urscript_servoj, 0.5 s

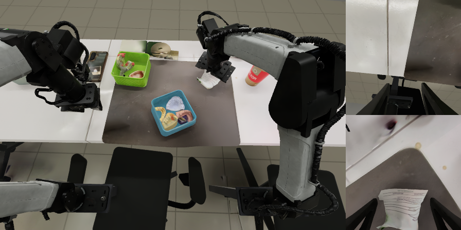R joints 23 134 110 -53 21 56, 488 -168 35, 33 -24 -91, -58 -81 1, 94. L joints -7 90 69 -69 0 -15, 269 278 109, -1 0 -100, 13 -99 -1, 55. Camera 59 8 546, 40 0 -92, 2 -100 1
servoj([0.3955, 2.3470, 1.9206, -0.9165, 0.3592, 0.9778]) # right
rq_move(1) # right
servoj([-0.1229, 1.5785, 1.2108, -1.2108, -0.0032, -0.2549]) # left
rq_move(107) # left

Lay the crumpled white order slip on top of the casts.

servoj([0.3903, 2.3989, 1.9280, -0.8858, 0.3505, 0.9718]) # right
rq_move(0) # right
rq_move(109) # left
